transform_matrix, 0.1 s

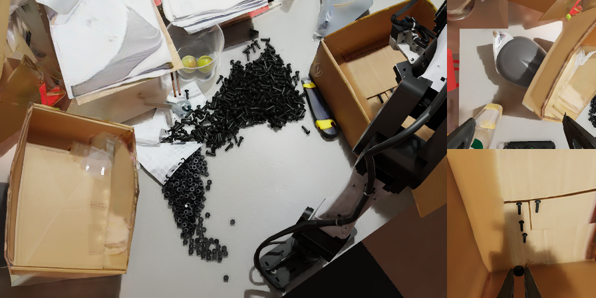R 131 -550 128, 4 -1 -100, -26 -97 0, 9. L 269 274 304, 43 -2 -90, -1 -100 2, 92. Camera -14 -18 932, 29 -19 -94, -55 -84 0
right matrix: 0.965 -0.259 0.042 0.131 -0.259 -0.966 -0.007 -0.550 0.042 -0.004 -0.999 0.128; gripper: 0.009
left matrix: 0.902 -0.009 0.432 0.269 -0.001 -1.000 -0.019 0.274 0.432 0.016 -0.902 0.304; gripper: 0.092

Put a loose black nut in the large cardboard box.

right matrix: 0.971 -0.231 0.060 0.125 -0.231 -0.973 -0.009 -0.567 0.060 -0.005 -0.998 0.114; gripper: 0.004
left matrix: 0.902 -0.009 0.433 0.269 -0.001 -1.000 -0.019 0.274 0.433 0.017 -0.901 0.304
